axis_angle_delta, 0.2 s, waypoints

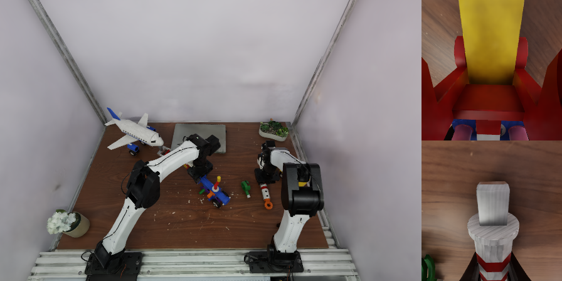R 328 -314 19, 2 0 -100, 7 -100 0, 28. L 335 -15 60, -2 0 -100, 70 -72 -2, 52. Camera -120 -53 896, 63 -1 -78, -1 -100 1

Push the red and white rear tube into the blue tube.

right position: 0.0 0.0 0.0; rotation: 0.65 -0.09 -0.75 0.1; gripper: 1.4
left position: 0.0 0.0 0.4; rotation: -0.22 -0.79 0.58 0.6; gripper: 3.8
